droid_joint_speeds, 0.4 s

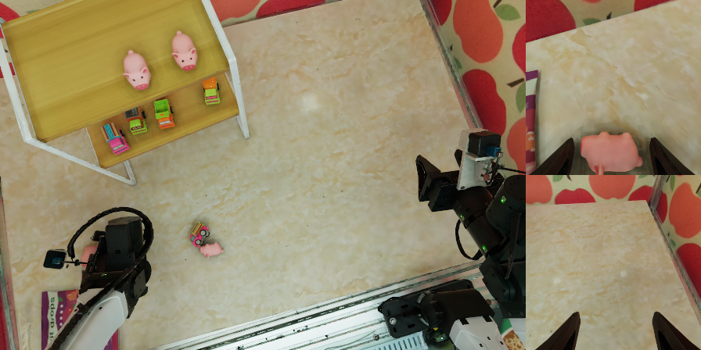R joints -9 46 33 -23 0 -1, 280 -346 182, 81 -13 -57, -15 -99 1, 70. L joints -13 100 37 -10 -48 -68, 301 365 18, 34 69 -63, 89 -45 0, 70. Camera 235 -2 769, 18 -5 -98, -27 -96 0

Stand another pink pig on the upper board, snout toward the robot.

[0.00, 0.00, 0.00, 0.00, 0.00, 0.00, 0.26, 0.00, 0.00, 0.00, 0.00, 0.00, 0.00, 0.39]
